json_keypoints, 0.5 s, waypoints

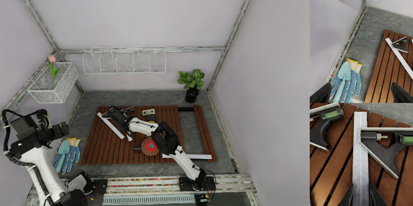R 393 146 46, 60 24 -76, 38 -93 1, 27. L 217 426 270, 66 23 -72, 34 -94 0, 94. Camera -123 -64 883, 63 -2 -77, -3 -100 0
{"right": {"points": [320.8, 116.9, 137.5, 383.9, 167.4, 45.8, 401.8, 123.7, 46.2]}, "left": {"points": [138.3, 398.5, 355.7, 236.4, 372.8, 269.8, 198.0, 480.1, 269.5]}}

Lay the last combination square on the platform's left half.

{"right": {"points": [273.6, 50.4, 252.9, 330.2, 109.8, 160.6, 357.0, 58.1, 162.1]}, "left": {"points": [138.3, 398.5, 355.7, 236.3, 372.7, 269.7, 197.9, 480.1, 269.4]}}
